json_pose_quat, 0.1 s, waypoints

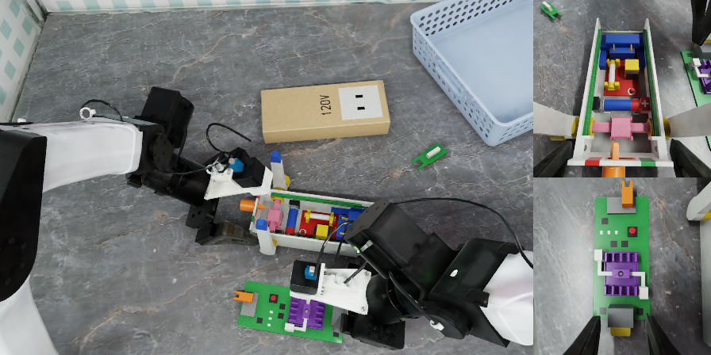R 157 -26 41, 3 50 -87, 99 -11 -3, 41. L 301 101 37, -9 -76 -64, -99 12 0, 87. Camera -1 5 713, 47 11 -88, 6 -99 -9
{"right": {"position": [0.157, -0.026, 0.041], "rotation": [0.182, -0.723, -0.641, -0.181], "gripper": 0.041}, "left": {"position": [0.301, 0.101, 0.037], "rotation": [0.317, 0.599, -0.680, 0.282], "gripper": 0.087}}

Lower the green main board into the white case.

{"right": {"position": [0.160, -0.036, 0.052], "rotation": [0.182, -0.711, -0.650, -0.197], "gripper": 0.042}, "left": {"rotation": [0.312, 0.594, -0.685, 0.283], "gripper": 0.088}}
